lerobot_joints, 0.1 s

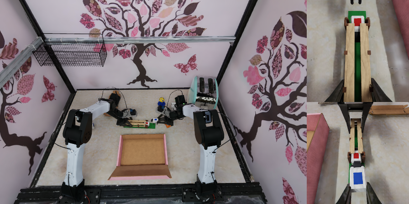R joints 9 119 77 -29 -54 -67, 404 -108 67, 8 83 -56, 100 -9 1, 23. L joints -15 131 97 -48 40 76, 415 75 28, -5 -64 -76, -100 7 0, 39. Camera -143 -54 879, 65 -2 -76, -3 -100 0
{"right_j1.pos": 9.2, "right_j2.pos": 118.9, "right_j3.pos": 76.7, "right_j4.pos": -29.3, "right_j5.pos": -53.8, "right_j6.pos": -67.0, "right_grip.pos": 25, "left_j1.pos": -15.0, "left_j2.pos": 130.9, "left_j3.pos": 97.4, "left_j4.pos": -47.7, "left_j5.pos": 39.7, "left_j6.pos": 75.7, "left_grip.pos": 42}

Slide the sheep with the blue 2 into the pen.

{"right_j1.pos": 9.2, "right_j2.pos": 121.1, "right_j3.pos": 76.1, "right_j4.pos": -27.0, "right_j5.pos": -54.2, "right_j6.pos": -67.4, "right_grip.pos": 11, "left_j1.pos": -15.0, "left_j2.pos": 130.9, "left_j3.pos": 97.4, "left_j4.pos": -47.7, "left_j5.pos": 39.7, "left_j6.pos": 75.7, "left_grip.pos": 21}
